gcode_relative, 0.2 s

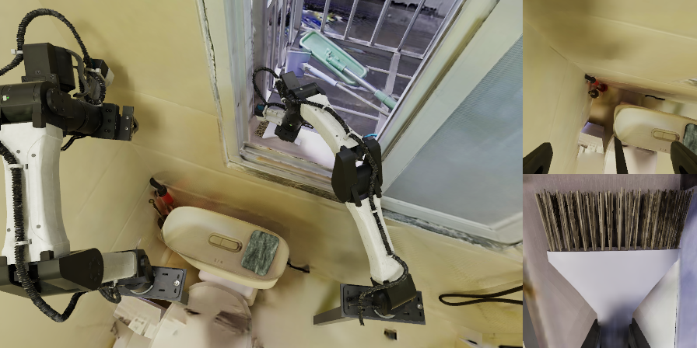R 483 -30 19, 17 17 -97, 94 -32 11, 20. L 276 351 308, 50 -2 -87, -2 -100 1, 94. Camera -102 3 869, 46 3 -89, 9 -100 1

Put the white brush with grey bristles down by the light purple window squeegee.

T1 G91 G1 X-0.2 Y-0.7 Z1.4 A0.0 B0.0 C0.0 S0.0
